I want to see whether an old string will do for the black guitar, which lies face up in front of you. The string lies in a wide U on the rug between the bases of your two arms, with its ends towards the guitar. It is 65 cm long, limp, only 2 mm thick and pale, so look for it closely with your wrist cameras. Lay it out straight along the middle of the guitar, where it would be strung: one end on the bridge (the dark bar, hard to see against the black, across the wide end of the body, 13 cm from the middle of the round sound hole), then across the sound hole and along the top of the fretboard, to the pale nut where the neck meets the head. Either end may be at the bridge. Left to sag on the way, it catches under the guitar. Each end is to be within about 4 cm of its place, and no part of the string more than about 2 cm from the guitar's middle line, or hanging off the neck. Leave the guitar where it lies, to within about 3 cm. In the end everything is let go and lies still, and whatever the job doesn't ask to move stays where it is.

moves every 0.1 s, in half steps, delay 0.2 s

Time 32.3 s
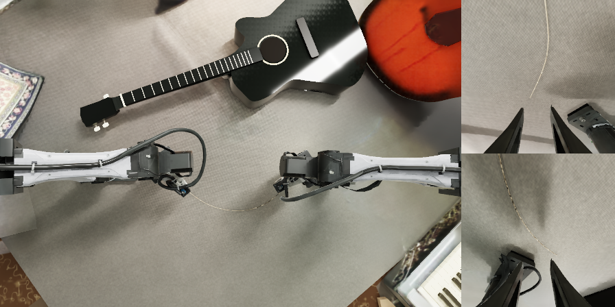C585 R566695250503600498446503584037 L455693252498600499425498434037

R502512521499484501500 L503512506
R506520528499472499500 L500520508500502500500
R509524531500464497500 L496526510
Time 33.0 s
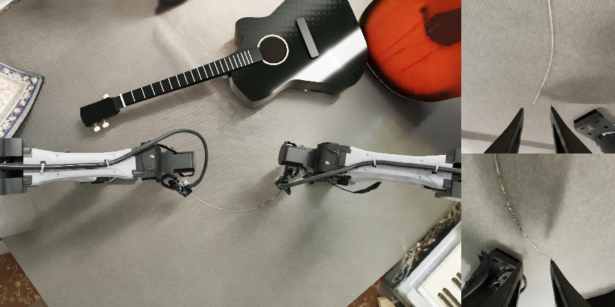C585 R565699256502600499432502574037 L457697252500600500423500437037

R509524511498452496500 L490528510499500504500
R507524510500454497500 L489528509
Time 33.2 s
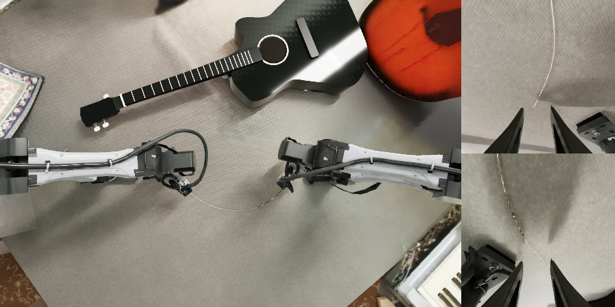C585 R565701258502600499424502565037 L457699253501600500422500437037

R507524507499466499500 L490528507
R509524505499474499500 L489528506500500503500
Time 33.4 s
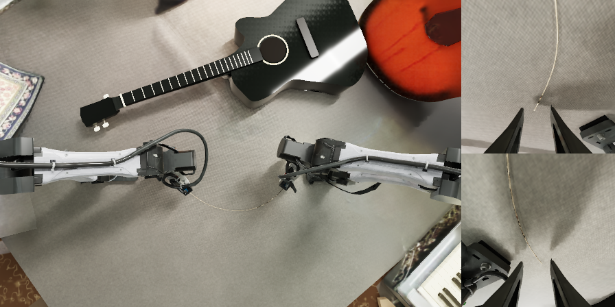C585 R565703258502600499417502555037 L457701253500600500422500438037

R509522503497486497500 L489524506
R507518501497492497500 L487520505
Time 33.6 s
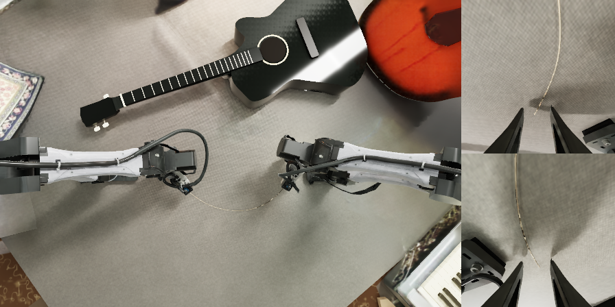C585 R565705259502600499412502548037 L457703254500600500421500438037

R507512501 L490514504
R507506501 L490510504
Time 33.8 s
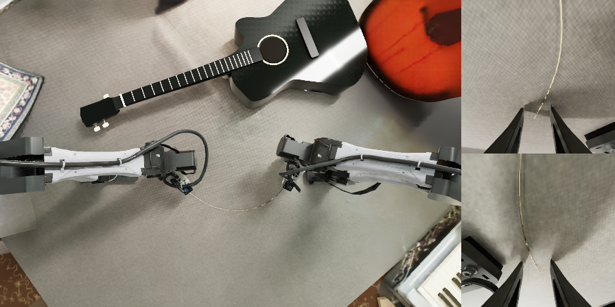C585 R565707259502600499410502544037 L457705254500600500421500439037

R507506501 L490510504
R507506501 L490510504
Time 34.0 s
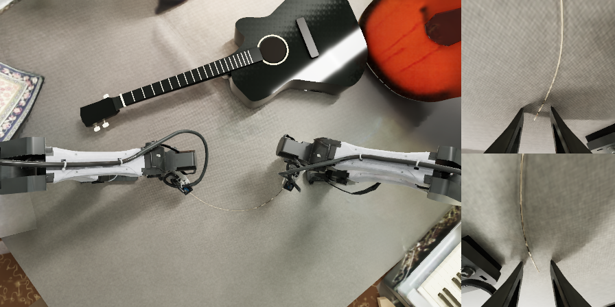C585 R565707259502600499409502542037 L457705254500600500421500439037

R507506501 L490510504
R507506501 L490510504
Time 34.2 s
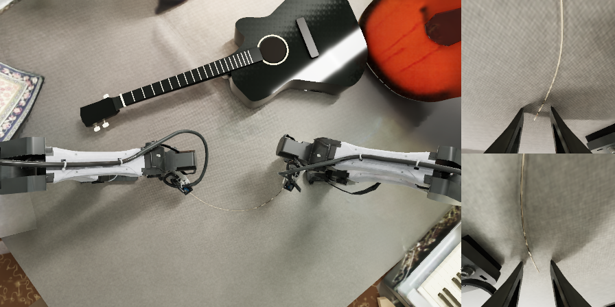C585 R565707259502600499409502542037 L457705254500600500421500439037

R507506501 L490510504
R508506500 L490510504
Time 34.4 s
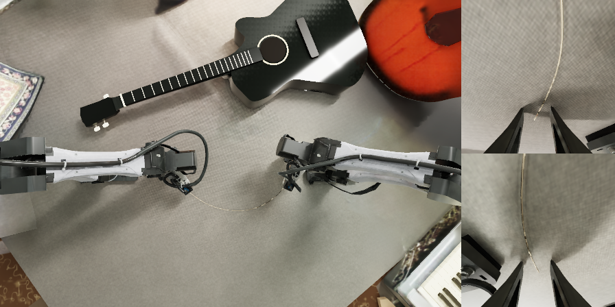C585 R565707259502600499409502541037 L457705254500600500421500439037

R507506501 L490510504
R507506501 L490510504
R507506501 L490510504
R508506500 L490510504
R507506501 L490510504
R503506500 L494506503
R500504500 L500504500
R500504500500506497463 L500504500499496504463
R500504500500506497463 L500504503500496503463
R507504498498506496487 L502504504499496501488
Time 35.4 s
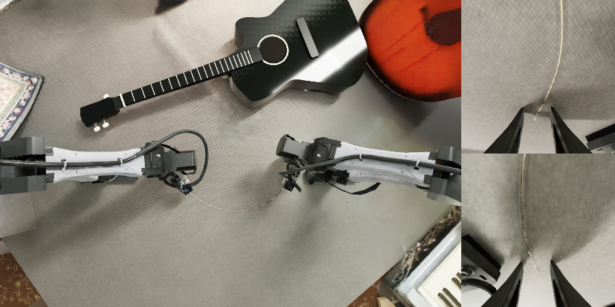C585 R564707260501600499409501541025 L456705253500600500421500439025

R507502498498506496500 L500504503
R507502498498506496500 L500504503
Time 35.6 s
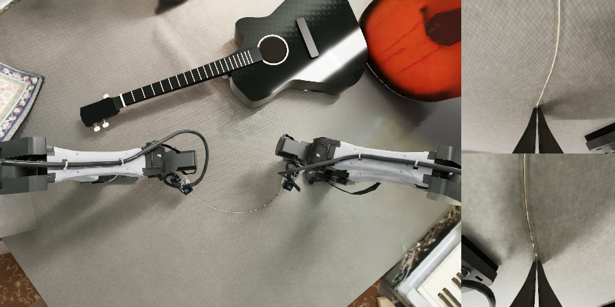C585 R564707260501600500409501541001 L456705253500600499421499439000

R507502498498506496500 L500504503
R509486514504506493500 L496488507506496506500
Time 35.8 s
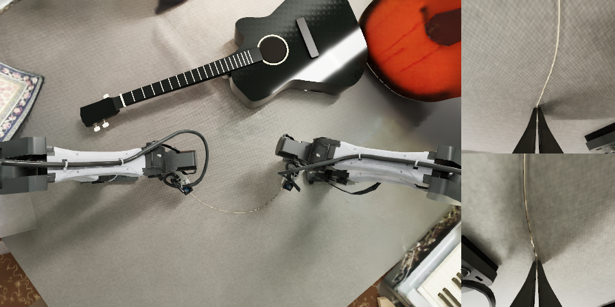C585 R564707260501600500409501542001 L456705253500600499421499439000

R511468529513506490500 L490474510513496510500
R508454547521514487500 L489462517520484514500
R500446561528524491500 L498452523524472512500
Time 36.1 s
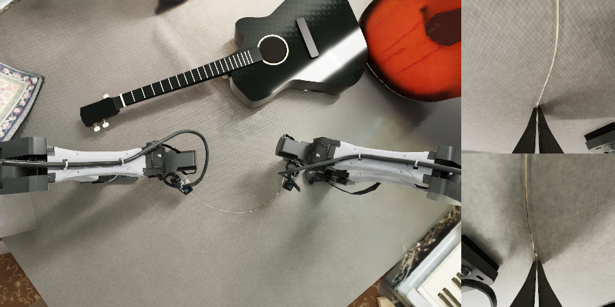C585 R566707260504600500409503542001 L455705254497600500421498439001

R506450566531532488500 L499454527527462512500
R517454569532538487500 L495458528529458514500
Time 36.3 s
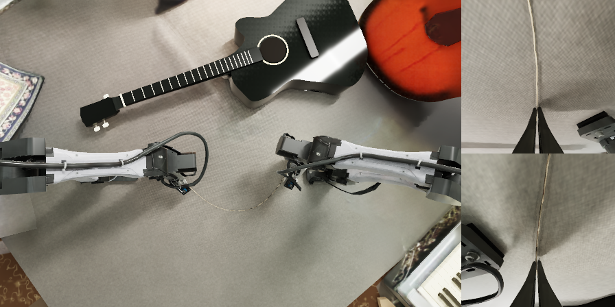C585 R567703263508600505410505543001 L453702254490599505422495437001

R524460570532540484500 L491464530529458514500
R528462572532540484500 L488466533527458512500
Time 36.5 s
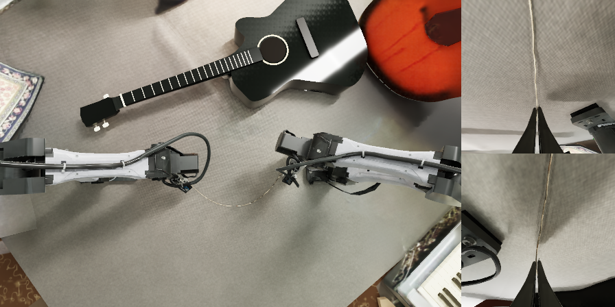C585 R568700267512599511413505550001 L451699256483598510428495431001

R531466569525538488500 L487470534521458507500
R534468569517536494500 L484472534516458501500
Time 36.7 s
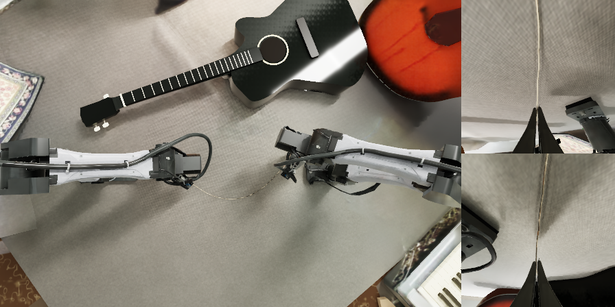C585 R570698272519597517418506557001 L449697258476596514435495424001

R537472566511534497500 L482476536511458497500
R540476563507530498500 L481476534508460494500
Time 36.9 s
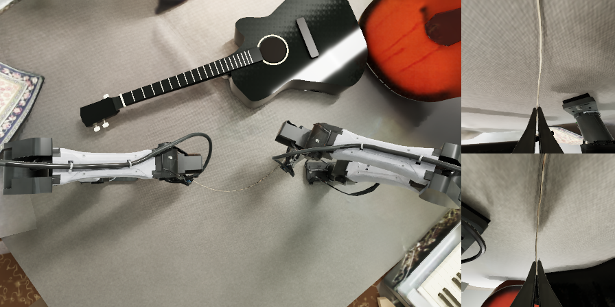C585 R573696277524595520425505566001 L447695260471594517441496419001

R541476559504526498500 L479474533505460491500
R539476557503526500500 L475470532505460491500
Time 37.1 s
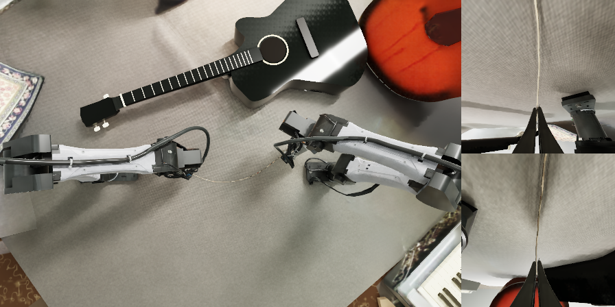C585 R577695282526594520432504574001 L445695262467593515450497414001

R537472557503528500500 L472468529504456493500
R535468559503532500500 L471468527503454494500
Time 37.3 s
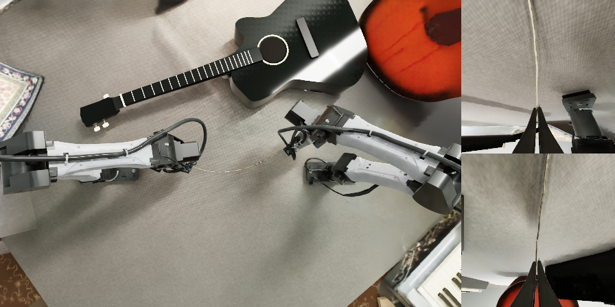C585 R581694286528594518439504579001 L443693265467593513458498409001

R531462555503536500500 L475462523503450494500
R529458547501538499500 L483456520503446491500
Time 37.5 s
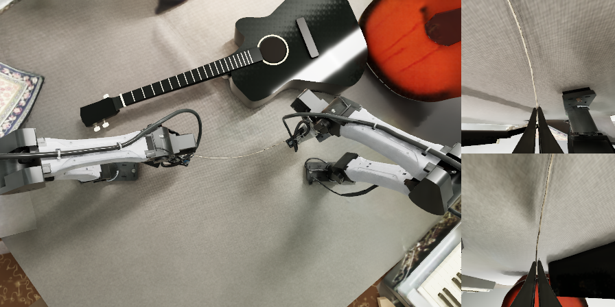C585 R584693291530594515446503584001 L440691267465593511468499405001

R521452539501542501500 L496450516504444490500
R516450535504546501500 L505446513504442487500
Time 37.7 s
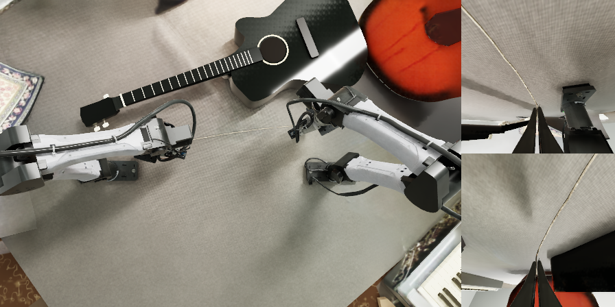C585 R587690295532594512455504589001 L437689269462592507479499402001

R509448534504544501500 L500444508504444490500
R508446535503540500500 L499442507503446491500
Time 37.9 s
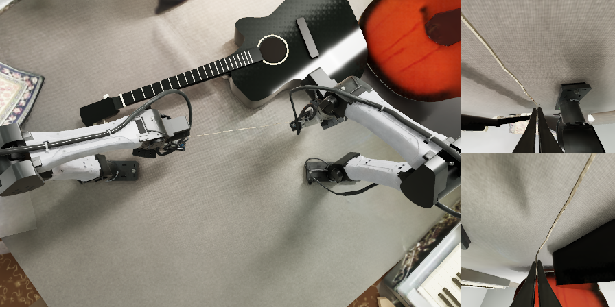C585 R589687297533594508463505593001 L437686271462593503492500400001

R503440552503524503500 L496438516503456489500
R499436571504508507500 L493434527504464487500
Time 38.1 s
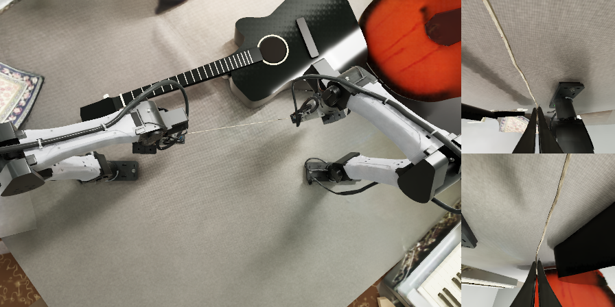C585 R589683299533594505472505596001 L437682272463593498505500400001

R489440595500496517500 L490436540507472476500
R483446611495488526500 L488442550509476467500
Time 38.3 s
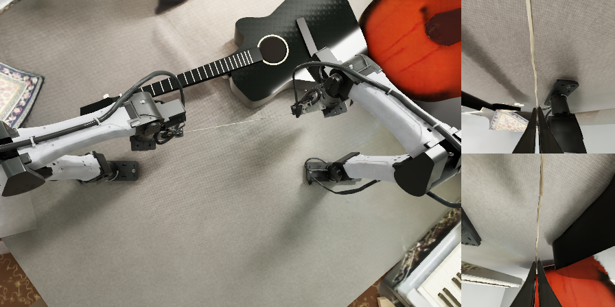C585 R588679304532595503478504597001 L437678274465593495515500401001

R473462621492484531500 L483452558509482462500
R469474622492482534500 L482462563510488460500
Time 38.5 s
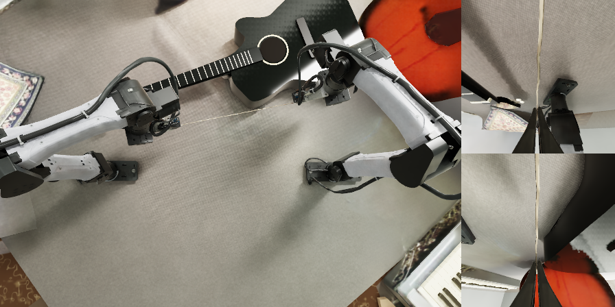C585 R586674312527596504477502597001 L436674277470595494524501403001

R464486621496482533500 L482474565509492464500
R460492622501482534500 L482480565508496469500
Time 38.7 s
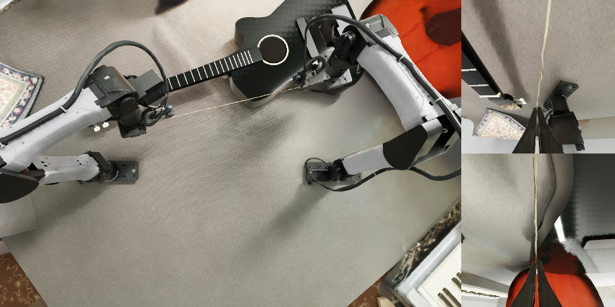C585 R584671323519598504474501597001 L434671283480598495531501405001

R460498617503486528500 L482488565508498474500
R461504613505488524500 L482492565508500477500
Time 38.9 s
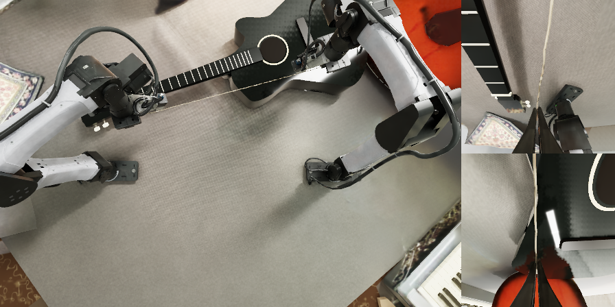C585 R580671334510599505470499595001 L432670289488599496535501406001

R469510595503494517500 L484498560505502483500
R476514580500498511500 L487504554503504489500
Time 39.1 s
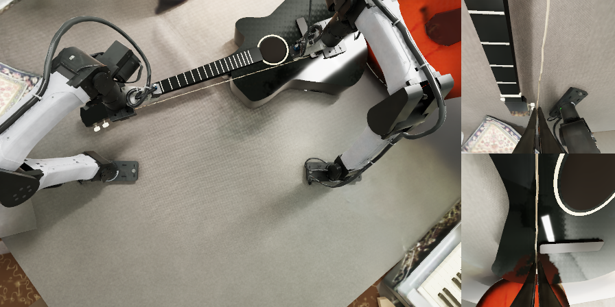C585 R576671345503600507466495594001 L430671294494600498537500407001

R486514561499500507500 L492508545501506493500
R490516551500502506500 L494508541501504493500
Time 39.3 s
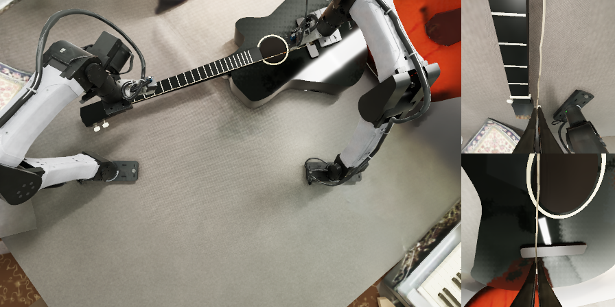C585 R573673353500600508464492593001 L428672299497600499538500408001

R494514535 L496506535503504494500
R496512527 L498504531504502493500
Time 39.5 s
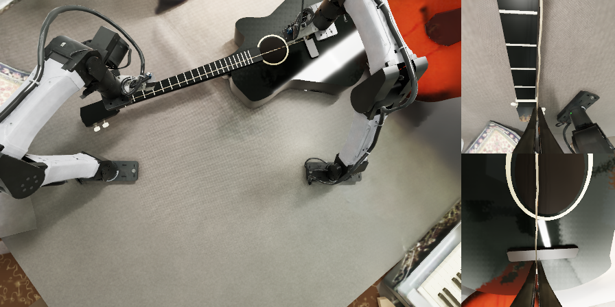C585 R571675358499600508464492593001 L427674302497600498537499407001

R500506514 L499496521504502493500
R503502508 L502492513503500494500
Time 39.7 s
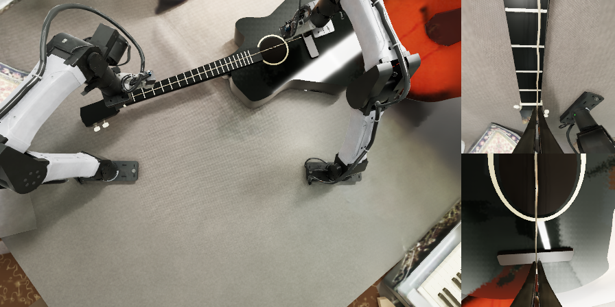C585 R570677361499600509464491593001 L426676304497600498536499407001

R504498504 L503490508503500494500
R504498504 L504490507503498494500
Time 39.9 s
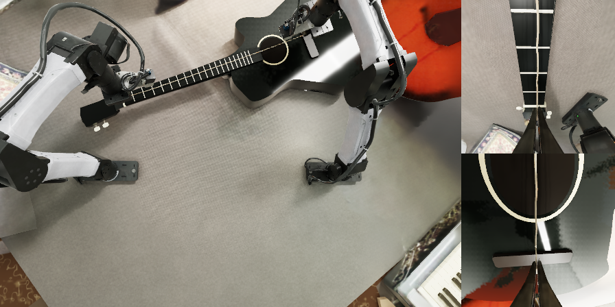C585 R570677362499600509464492593001 L426676306497600498536499407001

R503498503 L504488507503498494500
R503498503 L504488507503498494500
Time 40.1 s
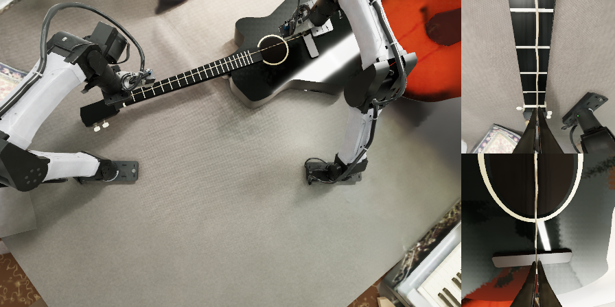C585 R570677362499600509464491593001 L426676306497600498535499406001

R504500501 L504488507503498494500
R504500501 L503492506
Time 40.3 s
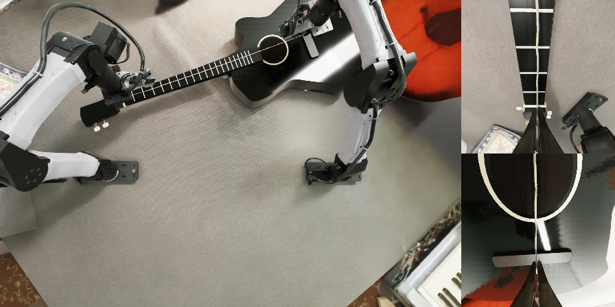C585 R570677362498600509464491593001 L426676306498600498535499406001

L503494503
L501496501
